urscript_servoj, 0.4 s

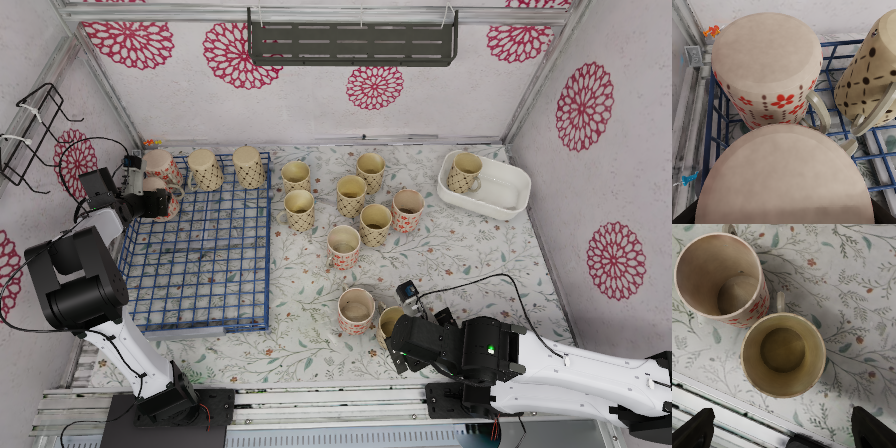R joints 73 49 45 -67 21 45, 106 -160 147, 44 20 -88, 42 -91 1, 92. L joints 24 114 72 -3 21 18, 495 451 94, 76 -7 -65, -8 -100 2, 80. Camera -104 0 913, 52 -2 -85, -3 -100 1
servoj([1.2740, 0.8518, 0.7832, -1.1688, 0.3603, 0.7827]) # right
rq_move(0) # right
servoj([0.4175, 1.9829, 1.2558, -0.0599, 0.3706, 0.3172]) # left
rq_move(32) # left

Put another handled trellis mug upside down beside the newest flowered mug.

servoj([1.1670, 0.8903, 0.5626, -0.8340, 0.3087, 0.6468]) # right
servoj([0.4179, 1.9657, 1.2630, -0.0806, 0.3647, 0.3109]) # left
rq_move(0) # left
